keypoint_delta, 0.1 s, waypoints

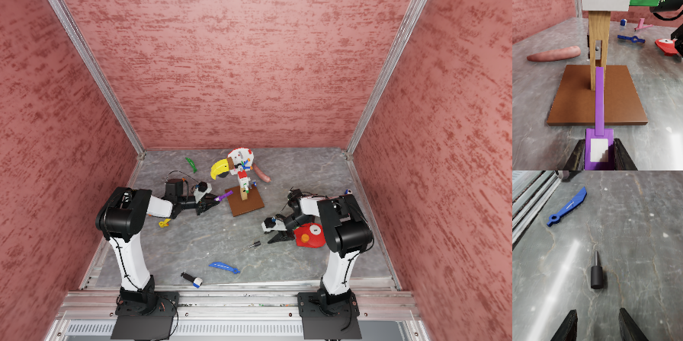R 55 847 353, -75 62 -24, -30 1 95, 33. L -173 829 514, 90 33 30, 32 -2 -95, 23. Camera 889, 0 77 64, 100 0 0

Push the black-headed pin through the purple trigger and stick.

R480510495501500496499500504 L499499501493501520509500476
